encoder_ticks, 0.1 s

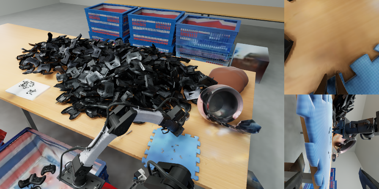R joints 81 131 31 78 79 -70, 210 -26 22, 100 3 -7, 7 2 100, 92. L joints -35 137 105 -21 -5 -5, 500 -18 17, 54 -26 -80, -46 -89 -2, 12. Camera -261 -153 855, 71 36 -60, 45 -89 0
2975,3537,2405,2938,2950,1247,92,1649,3612,3243,1806,1992,1988,12

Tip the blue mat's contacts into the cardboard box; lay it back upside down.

2951,3543,2404,2956,2945,1232,92,1639,3587,3200,1810,1999,1982,11
